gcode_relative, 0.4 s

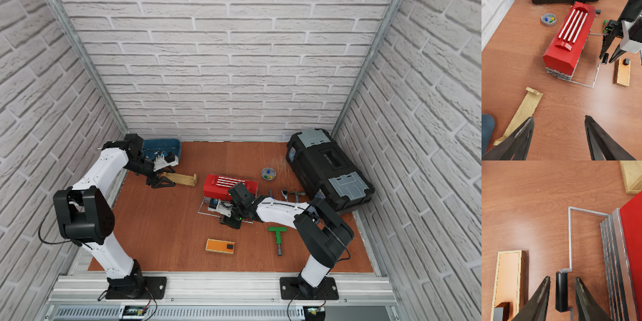R 241 9 64, 13 61 -79, 98 -20 1, 33. L 362 215 185, 12 -66 -74, -98 -18 0, 59. Camera -123 -59 886, 64 0 -77, 0 -100 1

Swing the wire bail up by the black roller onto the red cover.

T1 G91 G1 X0.1 Y-0.2 Z-2.6 A-0.4 B0.4 C0.0 S31.2
T2 G91 G1 X0.0 Y0.0 Z0.0 A0.0 B0.0 C0.0 S59.8
